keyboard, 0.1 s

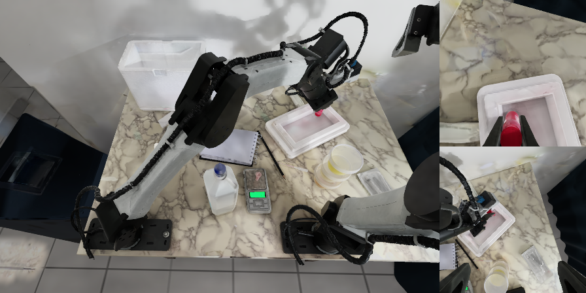R 363 247 334, 14 88 46, 96 0 -29, 94. L 308 493 447, 61 77 18, 29 -1 -96, 18. Camera 560, -1 86 52, 100 1 0

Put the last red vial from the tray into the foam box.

L> r8 i1 x13
